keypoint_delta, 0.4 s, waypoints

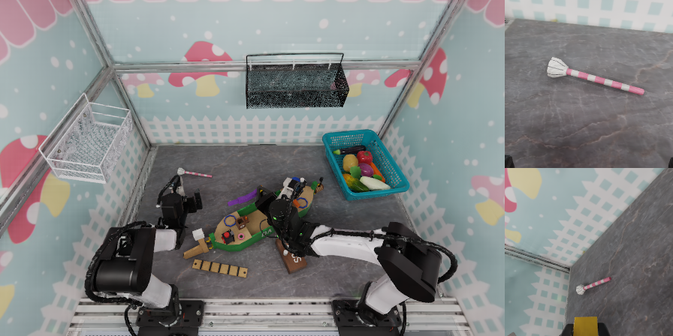R 29 680 452, -36 21 91, 52 85 1, 12. L -263 785 510, -7 38 92, 99 -4 10, 93. Camera 886, 0 78 63, 100 0 0

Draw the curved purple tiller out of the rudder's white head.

R540497490529566493518543483 L500500500
